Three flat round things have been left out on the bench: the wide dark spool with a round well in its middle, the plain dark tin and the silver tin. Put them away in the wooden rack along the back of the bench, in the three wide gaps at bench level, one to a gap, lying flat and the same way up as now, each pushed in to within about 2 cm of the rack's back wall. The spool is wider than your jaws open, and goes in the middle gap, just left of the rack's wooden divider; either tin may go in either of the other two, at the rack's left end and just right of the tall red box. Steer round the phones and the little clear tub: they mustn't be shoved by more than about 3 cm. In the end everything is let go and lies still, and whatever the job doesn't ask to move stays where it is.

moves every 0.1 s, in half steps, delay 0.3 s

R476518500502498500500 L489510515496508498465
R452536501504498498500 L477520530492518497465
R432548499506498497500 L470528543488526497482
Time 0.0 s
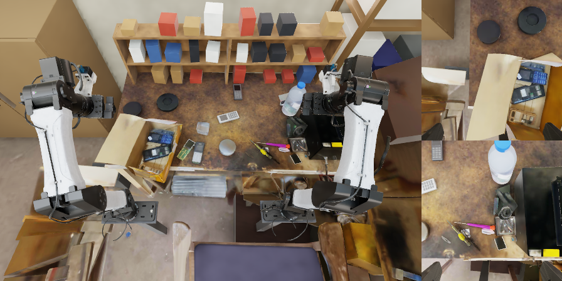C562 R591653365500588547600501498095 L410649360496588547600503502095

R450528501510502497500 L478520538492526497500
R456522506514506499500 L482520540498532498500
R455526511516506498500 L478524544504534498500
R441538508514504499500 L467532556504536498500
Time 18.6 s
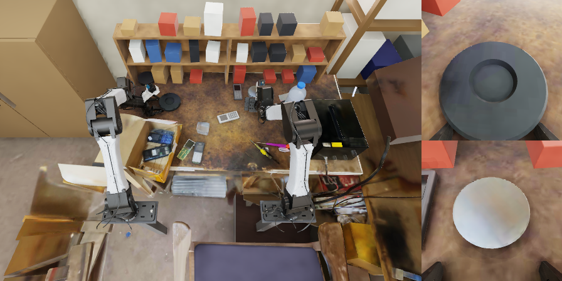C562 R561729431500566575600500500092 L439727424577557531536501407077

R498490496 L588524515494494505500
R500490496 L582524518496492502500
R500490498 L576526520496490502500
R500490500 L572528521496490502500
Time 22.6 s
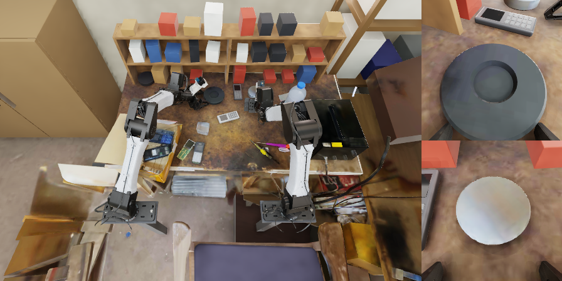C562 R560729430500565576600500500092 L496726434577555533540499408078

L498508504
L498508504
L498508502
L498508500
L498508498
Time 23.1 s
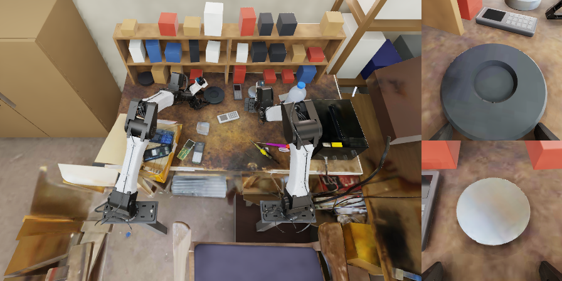C562 R560728430500565576600500500092 L496726435577554533540499408078

L498508498
L498508498
L498508498
R500498502500502500460 L477488488496490504516
R500500502500502500460 L456468480495482509516
R500498502500502500473 L439450470491474511509
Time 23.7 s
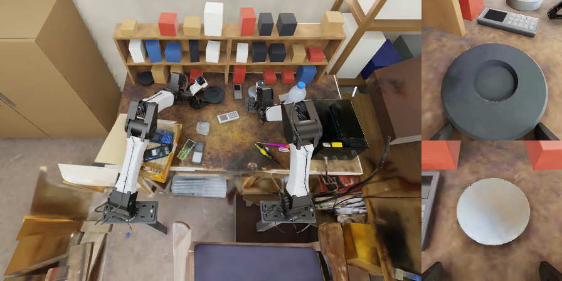C562 R560728430500565576600500500092 L496726435577554534540500409078

R499504510500500500493 L427432469489466513500
R498508518 L421414476491462513500
R498510524502502502500 L424406486497464510500
R497522530 L420400488499460510500
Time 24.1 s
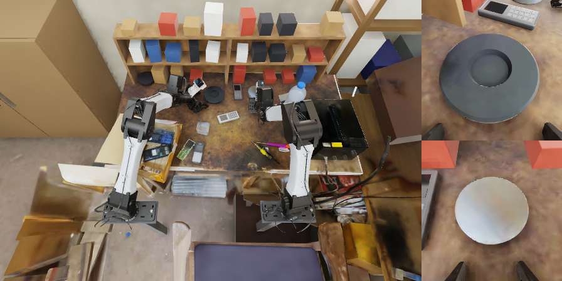C562 R561728430501566576600499500049 L492726431572558537546499411093

R499540530 L418406482497458508500
R501552526494502499500 L426422479495462509500
R501552530494502499500 L421422478493462509500
R502546538494502499500 L417424474493460509500
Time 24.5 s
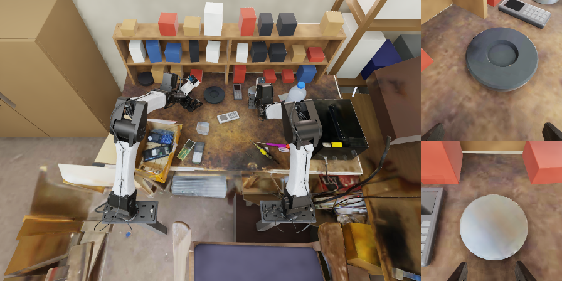C562 R560725434500562578600500500047 L483717427561564546561499421093

R504544536492502501500 L423432472491462507500
R508546535496502500500 L421428470491460507500
R510548535500502500500 L416428468491458507500
R509550533502500500500 L422438466491464507500
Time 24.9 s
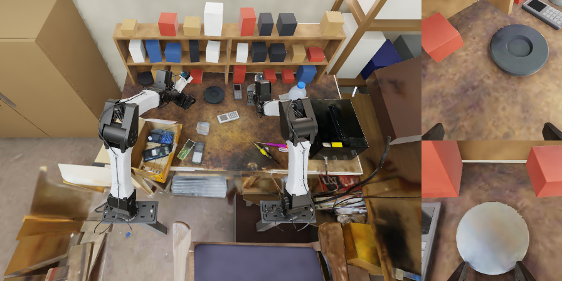C562 R559725441500561579600500499047 L474709424548569554574500433094

R508548537506498499500 L418436462489462507500
R506544540508498499500 L416438460487460507500
R504538542508496499500 L422444460486462505500
R503536546512496501500 L440454468492474503500
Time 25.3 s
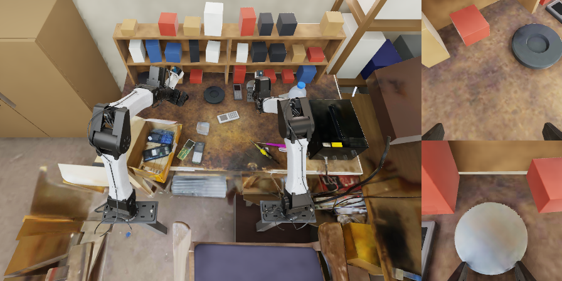C562 R560726446501559581600500498047 L466702422537573558584501446094

R501534546514496501500 L462464478496484502500
R500532538512496501500 L476472482498492500500
R499532534512496501500 L482472486
R499530532512496501500 L485468487
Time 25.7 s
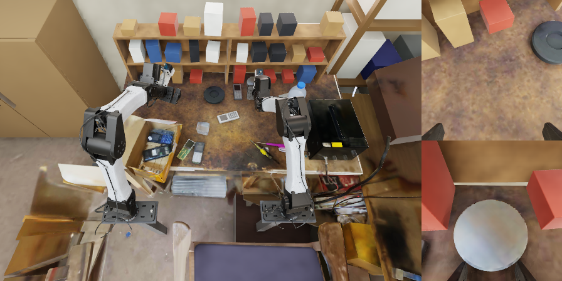C562 R560727453502554584600499499047 L456696418524577559592501461094

R499528532514496501500 L485466489
R501530528512496501500 L485466491
R500532520510496501500 L485466491
R499526514506496501500 L485464491506496499500
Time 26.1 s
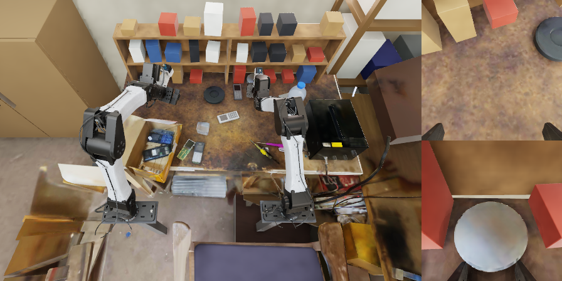C562 R561727458501549587600499499047 L455697418523579558593501462094

R499522512 L485466491506496499500
R499516512 L485464491
R499516510 L487464491
R499524506 L487464491
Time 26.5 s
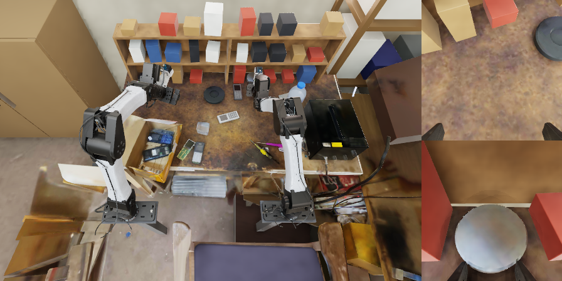C562 R561727461501544590600499499047 L455697417523579557593501462094

R498530502 L487464491
R498532502 L487464491
R498532502 L489470491
R498532502 L491482493
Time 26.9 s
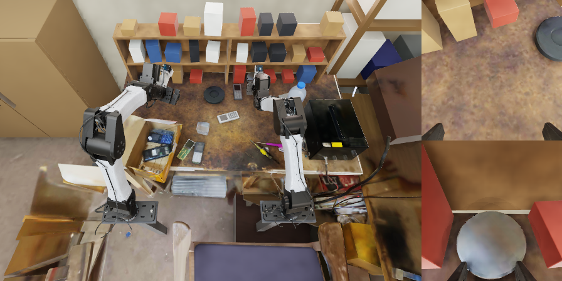C562 R561725462501543590600499499047 L455697417522579558593501463094

R500532502 L493500495
R498532502 L497512494
R500532502 L497512494
R498532500 L498512496
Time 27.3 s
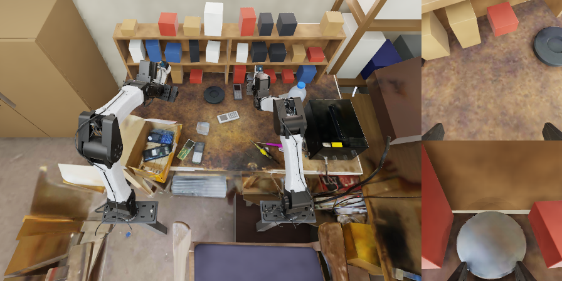C562 R561725462501543590600499499047 L454691417522576561593502464094

R500532500 L498510496
R500532500 L498510496
R498532500 L498510496
R500532500 L498510496
R500532500 L498510496
R498532500 L498510496
R500532500 L498508498
R500532500 L498506498
R498532500
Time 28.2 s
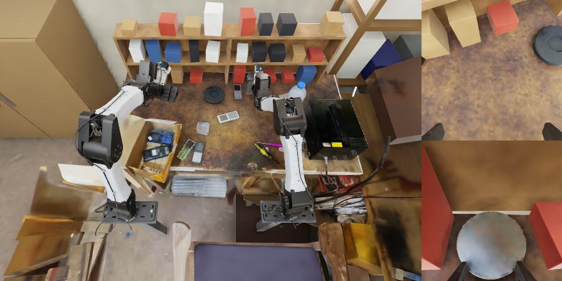C562 R561725462501543590600499500047 L454692417522576561593502464094

R500532500
R500532500
R498532500
R497512490494496501530
R496494480492496501530
R481468456486494501515
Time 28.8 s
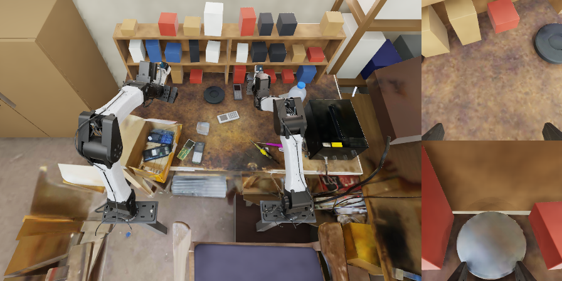C562 R561725462501543590600499500047 L454692416522577560593501464094

R467436435482492502500
R451418433486488501500
R433420436488486503500
R425452433484484502500
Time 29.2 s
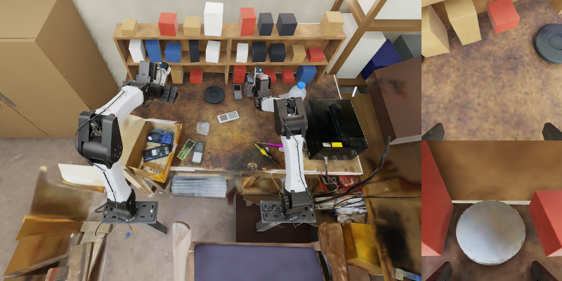C562 R561726458501548588600499500076 L454692416522577560593501464094

R444494443482488502500
R446512441480490500500
R440510442482490502500
R429500437484488502500
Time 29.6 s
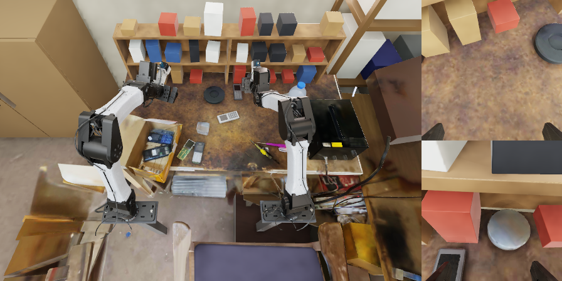C562 R553710451496550587600498505076 L454692416522577560593501464094

R437488450490490503500
R437488452492490503500
R439498452490492503500
R430508445488492501500
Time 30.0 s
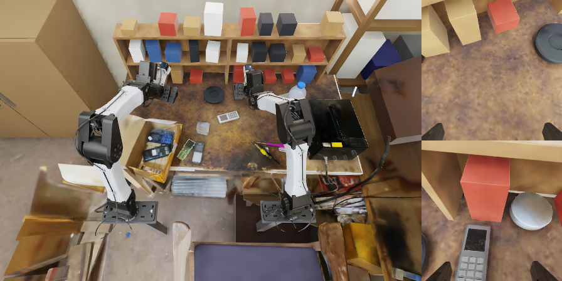C562 R542711442490558581599498513076 L454692416522577560593501464094

R443508455490494501500
R441516456492494501500
R446522459492494499500
R441528458492494499500
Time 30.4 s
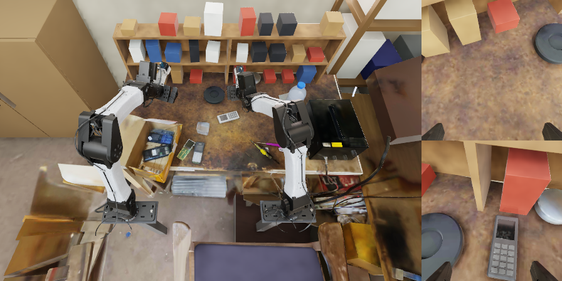C562 R531710436485560578598499520076 L454692416522577560593501464094

R450524465494496499500
R457536470494496499500
R471546475492498499500
R478554480492500499500
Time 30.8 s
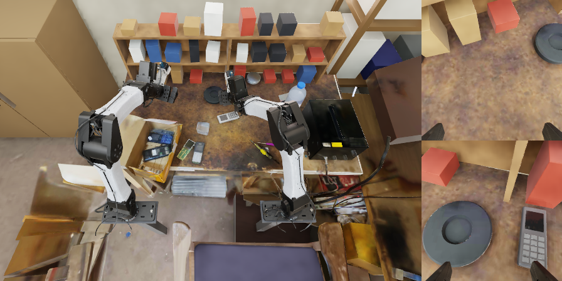C562 R523712431481562576597499525076 L454692416522577560593501464094

R482560482492500499500
R482564482492500497500
R484560483492500499500
R487554487494502499500
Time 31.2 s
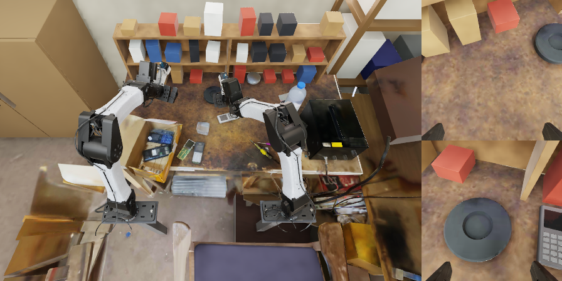C562 R515713428478563575596500529076 L454692416522577560593501464094

R489550489
R487550489494502499500
R487550489494500499500
R491548491
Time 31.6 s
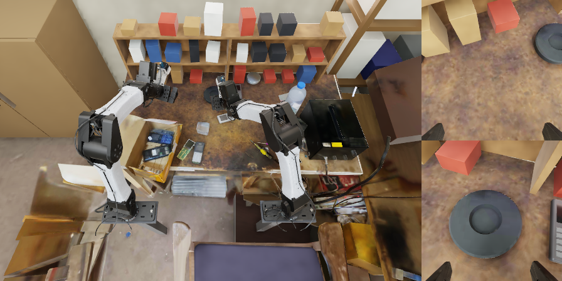C562 R513716426477564573595499530076 L454692416522577560593501464094

R493540493
R495534494
R495532494
R495532494
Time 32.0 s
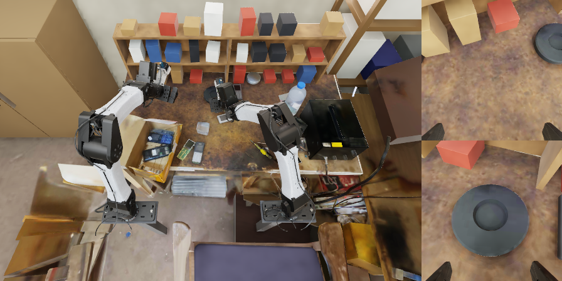C562 R512719425477565572595499530076 L454692416522577560593501464094

R497534494
R497530494
R500524496
R500522496
R500522496
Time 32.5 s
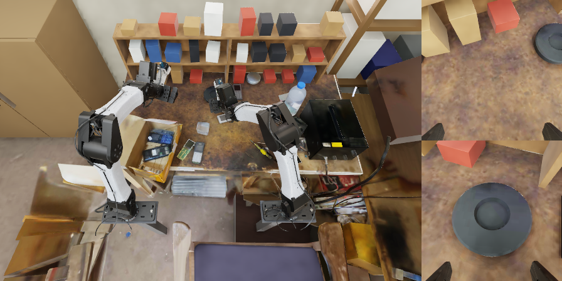C562 R511720425477565572595500531076 L454692416522577560593501464094

R500522496
R502522496
R502514496
R502508496
hold
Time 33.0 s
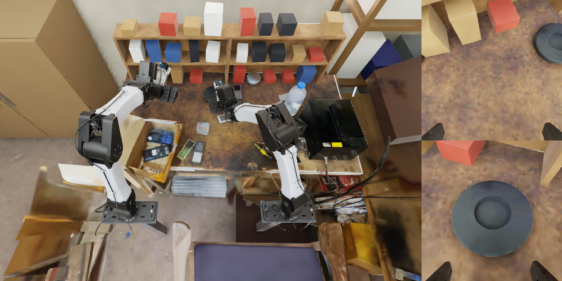C562 R511722425477566572595500530076 L454692416522577560593501464094

hold
R500518500
R502532502
R502540502500498500500
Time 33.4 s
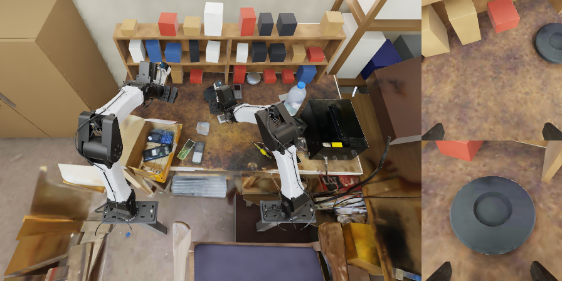C562 R511723425478566572595500530076 L454692416522577560593501464094

R504538502
R502528504
R501518508
R499516508
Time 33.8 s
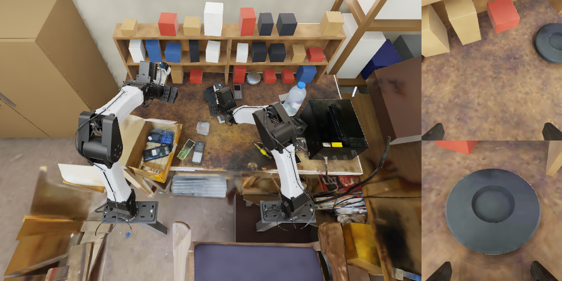C562 R511727424478566571595500530076 L454692416522577560593501464094

R499518508
R497518512496496498500
R496520517496496496500
R494520521498500496500
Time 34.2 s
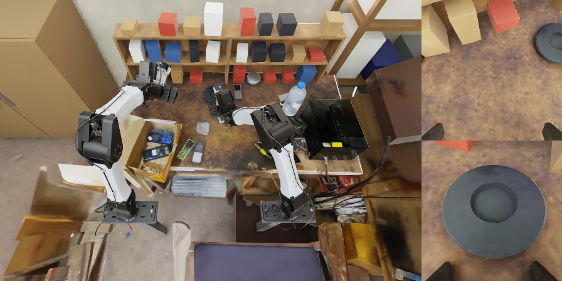C562 R511729425477565573595500530076 L454692416522577560593501464094

R494522523500506498500
R493524527504516498500
R493526533508526497500
R496526539506528497500
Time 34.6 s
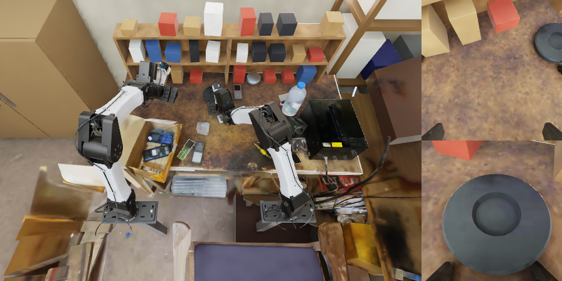C562 R509729429476563574595501530076 L454692416522577560593501464094

R498526542504528498500
R507528548498524496500
R513528551495522494500
R517528549491516495500
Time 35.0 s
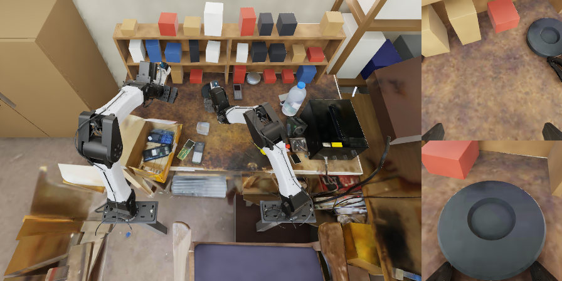C562 R505729436483556581598501520076 L454692416522577560593501464094

R517528547491514493500
R521528544489510493500
R516528543489506495500
R513528525489502495500
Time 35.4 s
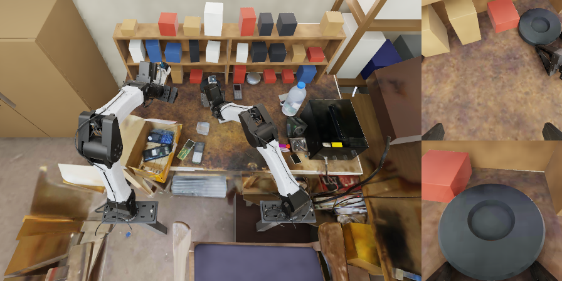C562 R503729444489552584599502512076 L454692416522577560593501464094

R512528517489502493500
R510526515489500495500
R510524517489500495500
R510524515489500495500
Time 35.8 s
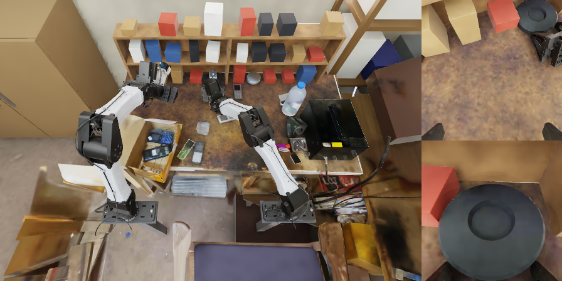C562 R504729452495552585600501506076 L454692416522577560593501464094

R509524507489498495500
R508516503489498495500
R510508501489498495500
R508508501489498495500
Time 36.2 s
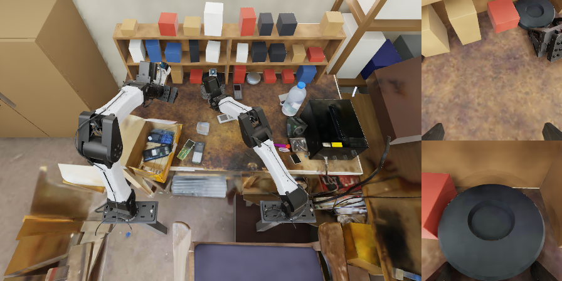C562 R504729456496552585600501504076 L454692416522577560593501464094

R508508501492498497500
R508508501494498497500
R508508501494498499500
R508508501494498499500
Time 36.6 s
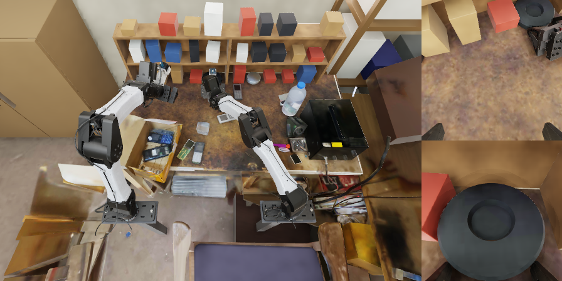C562 R504729456497554584600500504076 L454692416522577560593501464094

R508508501494498499500
R508508501494498499500
R508508501494498499500
R508508501
R508508501
R506508501
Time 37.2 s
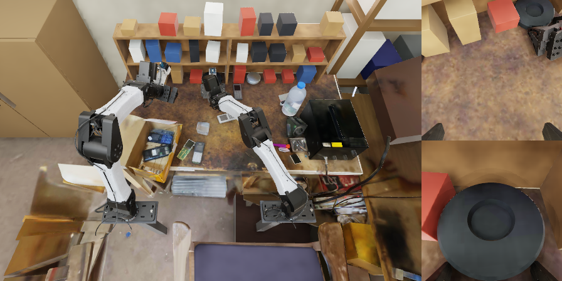C562 R504729456497555584600500504076 L454692416522577560593501464094

R506508501
R506508501
R506508499
R506508499
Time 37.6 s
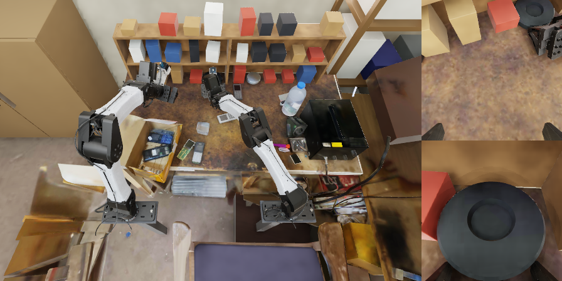C562 R505729456496556583600500505076 L454692416522577560593501464094

R506508499
R506508499
R506508499
R506508499
R509478471488498497519
R512450442478498496519
R517422414467494495510
R512396400465490495500
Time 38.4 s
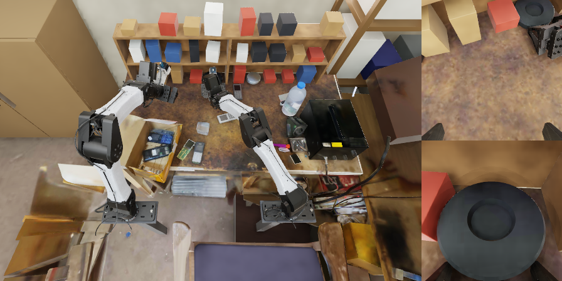C562 R505729456496556583600500505080 L454692416522577560593501464094

R510372402474488501500
R509358407480486504500
R512360404486486505500
R514370402490486505500
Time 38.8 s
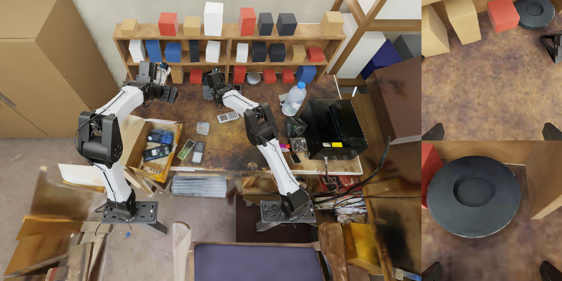C562 R511725445498570572600496506094 L454692416522577560593501464094

R507406427496488504500
R498434458500492504500
R490458483504494504500
R488472485502494502500
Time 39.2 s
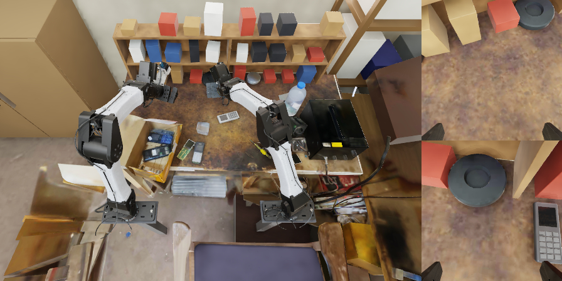C562 R514710434495576565599498511094 L454692416522577560593501464094

R489470487504496502500
R489468489504496502500
R489468491506496501500
R489466491506496503500
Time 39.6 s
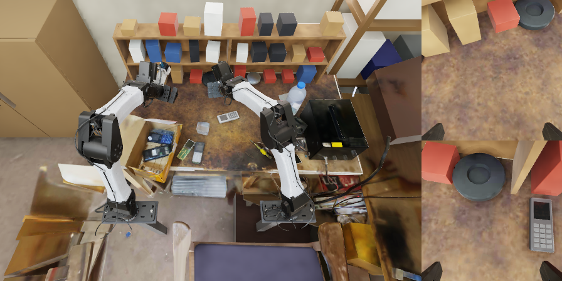C562 R515705430493577563599499513094 L454692416522577560593501464094

R489466493506496503500
R489466493506496503500
R487466493506496503500
R487466493506496503500
R487466493506496503500
R489466493506496503500
R489466493506496503500
R489466493506496503500
R489464493506496503500
R489464495506496503500
R490464497508498503500
R492468497506498501500
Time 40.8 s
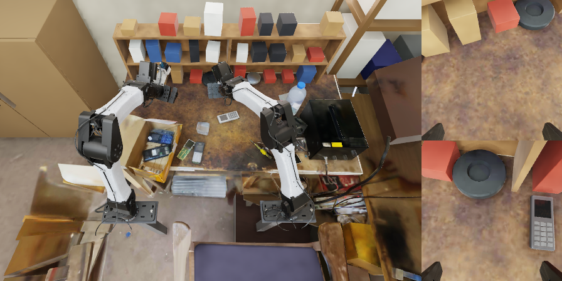C562 R515706429493578562599499513094 L454692416522577560593501464094

R492468497506498501500
R492468497506498503500
R494468499506498503500
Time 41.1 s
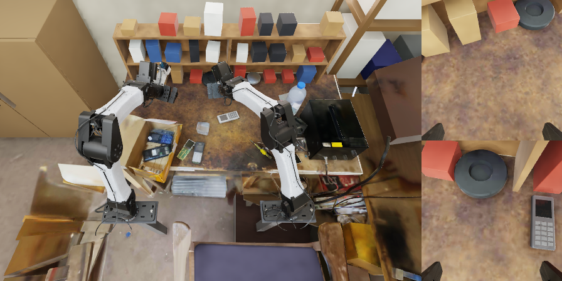C562 R515705429492578562599499514094 L454692416522577560593501464094

done
